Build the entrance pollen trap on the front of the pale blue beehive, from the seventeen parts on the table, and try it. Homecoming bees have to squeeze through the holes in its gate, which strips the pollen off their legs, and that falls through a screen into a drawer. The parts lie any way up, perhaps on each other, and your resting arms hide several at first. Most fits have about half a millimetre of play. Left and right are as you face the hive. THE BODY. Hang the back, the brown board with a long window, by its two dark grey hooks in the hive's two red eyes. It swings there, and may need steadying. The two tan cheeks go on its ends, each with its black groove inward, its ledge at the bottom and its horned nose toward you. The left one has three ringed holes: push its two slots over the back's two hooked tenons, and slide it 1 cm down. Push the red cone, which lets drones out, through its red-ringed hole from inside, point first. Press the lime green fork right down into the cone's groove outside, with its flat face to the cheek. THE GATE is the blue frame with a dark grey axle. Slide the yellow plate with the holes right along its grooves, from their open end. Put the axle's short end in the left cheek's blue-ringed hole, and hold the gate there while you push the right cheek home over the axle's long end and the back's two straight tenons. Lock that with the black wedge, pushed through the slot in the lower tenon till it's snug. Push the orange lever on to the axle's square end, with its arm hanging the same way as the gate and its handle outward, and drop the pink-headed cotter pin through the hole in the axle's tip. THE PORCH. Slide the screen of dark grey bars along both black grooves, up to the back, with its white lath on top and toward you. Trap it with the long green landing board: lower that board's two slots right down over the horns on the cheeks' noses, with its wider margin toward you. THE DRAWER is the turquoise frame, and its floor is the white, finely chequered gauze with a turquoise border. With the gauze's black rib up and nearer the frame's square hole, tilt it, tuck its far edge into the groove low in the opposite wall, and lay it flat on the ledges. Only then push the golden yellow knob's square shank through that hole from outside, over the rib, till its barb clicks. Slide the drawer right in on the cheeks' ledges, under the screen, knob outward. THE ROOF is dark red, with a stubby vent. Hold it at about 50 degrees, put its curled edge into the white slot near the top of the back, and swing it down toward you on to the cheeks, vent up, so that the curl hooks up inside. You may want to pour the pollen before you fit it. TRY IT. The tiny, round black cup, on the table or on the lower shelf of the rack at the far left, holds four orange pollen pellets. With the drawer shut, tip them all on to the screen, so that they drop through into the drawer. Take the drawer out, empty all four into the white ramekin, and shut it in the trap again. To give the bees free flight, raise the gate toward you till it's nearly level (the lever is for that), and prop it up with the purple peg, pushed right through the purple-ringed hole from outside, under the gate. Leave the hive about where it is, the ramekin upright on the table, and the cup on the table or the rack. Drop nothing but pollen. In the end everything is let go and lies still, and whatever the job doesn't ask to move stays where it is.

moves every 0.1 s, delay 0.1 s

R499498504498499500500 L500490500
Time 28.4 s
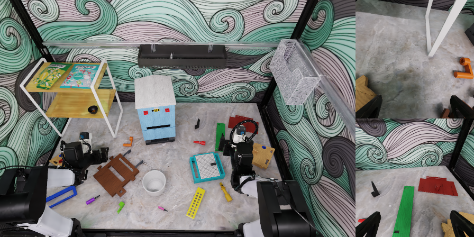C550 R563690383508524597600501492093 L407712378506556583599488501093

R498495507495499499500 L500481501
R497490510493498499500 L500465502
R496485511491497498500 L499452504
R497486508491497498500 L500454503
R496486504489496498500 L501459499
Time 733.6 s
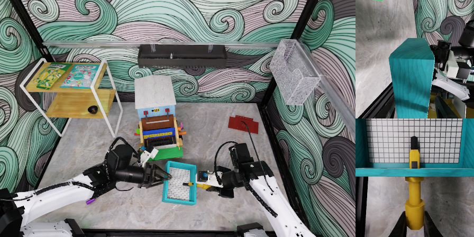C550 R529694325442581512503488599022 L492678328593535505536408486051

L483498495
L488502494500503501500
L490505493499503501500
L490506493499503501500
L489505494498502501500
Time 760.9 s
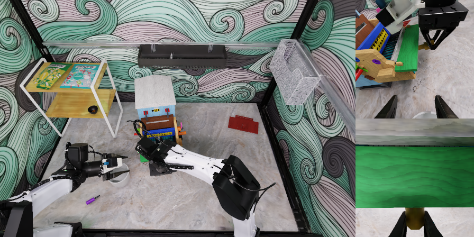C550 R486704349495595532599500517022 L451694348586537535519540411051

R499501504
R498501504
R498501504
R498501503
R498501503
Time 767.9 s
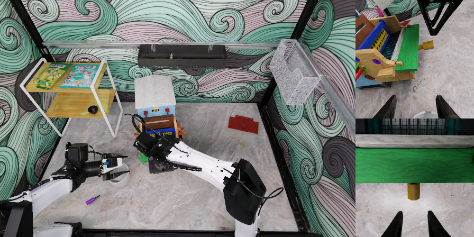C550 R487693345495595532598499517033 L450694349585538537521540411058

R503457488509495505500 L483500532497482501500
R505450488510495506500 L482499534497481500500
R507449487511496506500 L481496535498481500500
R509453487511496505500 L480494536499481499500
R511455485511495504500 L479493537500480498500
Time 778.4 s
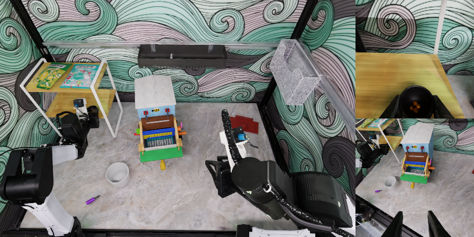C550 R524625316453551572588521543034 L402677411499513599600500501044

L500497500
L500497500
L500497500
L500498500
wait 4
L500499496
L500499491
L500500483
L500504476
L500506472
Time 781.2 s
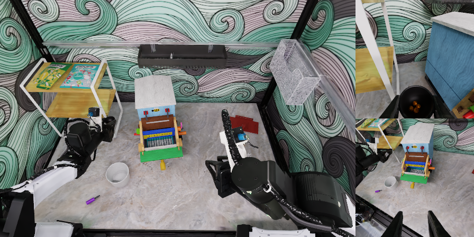C550 R524625316453551572588521543034 L433669387525522594597501474044

L538497487500512511490
L534498487500511511490
L533499486500511511490
L534498484500511511490
L528499486500509510490
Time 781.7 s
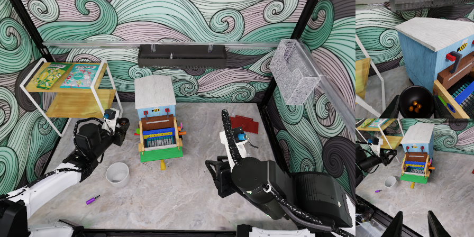C550 R524625316453551572588521543034 L451664380541521589589513456044

L527502487500508510490
L527505488500508510490
L526513491498507510490
L523518495498506509490
L516521500497503508490
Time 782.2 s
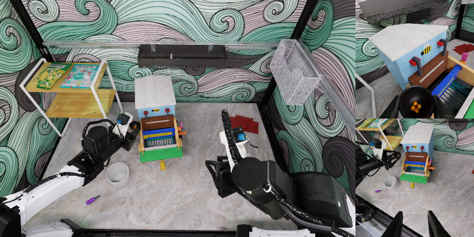C550 R524625316453551572588521543034 L461663375549521584582521447044

L513525503497502508490
L512523504497501507490
L512520504498501506490
L511519503499501505490
L511518503499501504490
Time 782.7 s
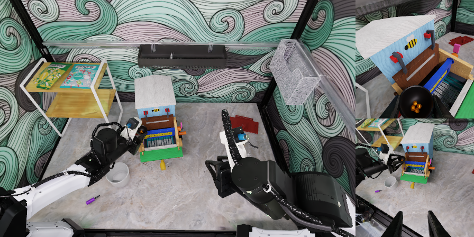C550 R524625316453551572588521543034 L467670374551526582579525443044

L511518503499501504490
L511519502499501505490
L509519502498501509490
L507517503498500512490
L504514504498500517490
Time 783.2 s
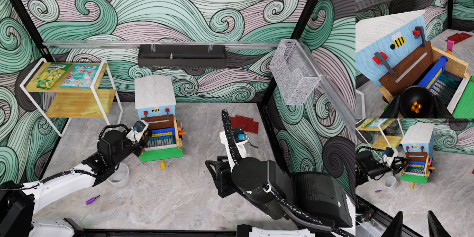C550 R524625316453551572588521543034 L471672374551528581576530442044

L502514505498499522490
L499516504497498526490
L498521503495498528490
L496524502494498530490
L495526501494498531490
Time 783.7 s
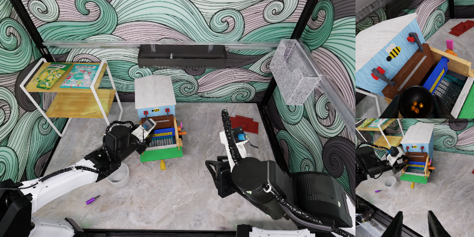C550 R524625316453551572588521543034 L474669375545535582568547443044

L494526501494497531490
L493525500494497531490
L492524501494497531490
L492523500494497531490
L492523500494497531490
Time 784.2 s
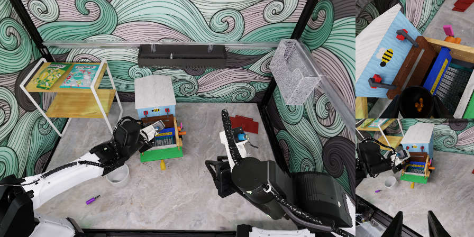C550 R524625316453551572588521543034 L474670376532546583551565444044

L492523499494497530490
L491523499494497529490
L490522499495497529490
L491522499495497529490
L491521499495497529490
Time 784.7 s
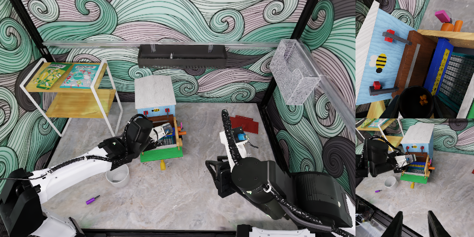C550 R524625316453551572588521543034 L476671376518553583533576444044

L491520499495497528490
L490519499495497528490
L489519499495497523490
L488519498495497517490
L488519498495497513490
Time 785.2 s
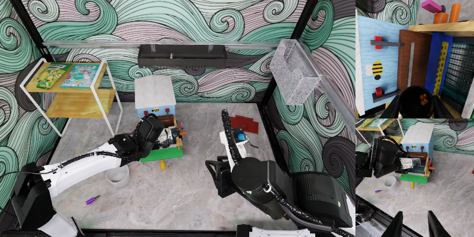C550 R524625316453551572588521543034 L476672376506555583516582445044

L489517498496497510490
L491517499496497509490
L492517499496498509490
L494515498496498507490
L496510498497499505490
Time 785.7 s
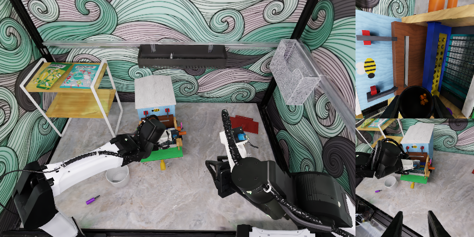C550 R524625316453551572588521543034 L474675376501558582511581443044

L497503499
hold
hold
hold
L502499501500500505490
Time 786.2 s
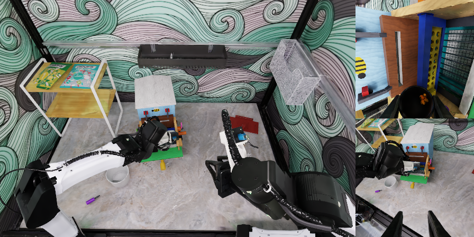C550 R524625316453551572588521543034 L473676376499559581510581442044

L502499501500500511490
L503500501500500516490
L500502499500500519490
L497504498499499521490
L496503498499499522490
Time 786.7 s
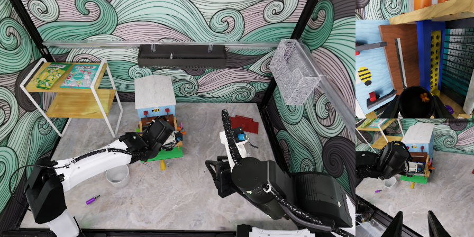C550 R524625316453551572588521543034 L476675376491557582497582442044

L496502498499499522490
L495503498499499523490
L494503497500499523490
L494503497500499523490
L494503497500498524490
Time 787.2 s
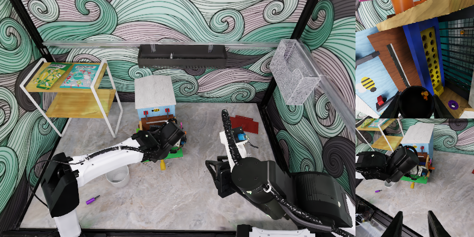C550 R524625316453551572588521543034 L477675376478553582477579443044

L494502498499498524490
L494502498499498524490
L492502497499499524490
L492501496499499525490
L493501496499499525490
